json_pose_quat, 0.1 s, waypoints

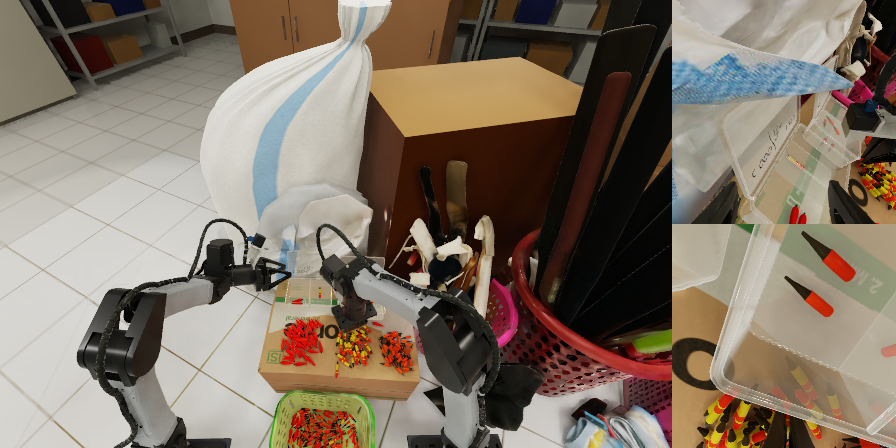R 277 -92 26, -1 -2 -100, 40 -92 1, 4. L 417 103 93, 30 -91 -29, -79 -40 46, 60. Camera -91 -52 800, 70 0 -71, -1 -100 -2
{"right": {"position": [0.277, -0.092, 0.026], "rotation": [0.007, 0.979, 0.203, -0.006], "gripper": 0.004}, "left": {"position": [0.417, 0.103, 0.093], "rotation": [0.460, 0.747, -0.293, 0.381], "gripper": 0.060}}

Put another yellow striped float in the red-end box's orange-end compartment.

{"right": {"position": [0.282, -0.084, 0.085], "rotation": [0.006, 0.979, 0.204, -0.011], "gripper": 0.000}, "left": {"rotation": [0.463, 0.746, -0.293, 0.379]}}
